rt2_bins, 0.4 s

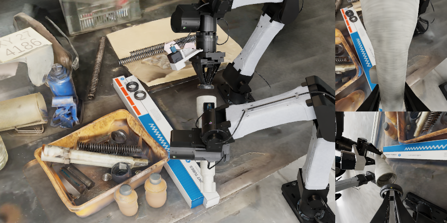R 177 -120 250, 18 55 -82, 16 -84 -53, 10. L 226 20 149, -24 -62 -75, -94 35 1, 44. Camera 575 709 1058, -23 -67 -71, -95 33 0

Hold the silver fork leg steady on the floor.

0 131 134 117 136 129 134 190 128 128 128 128 128 128 255
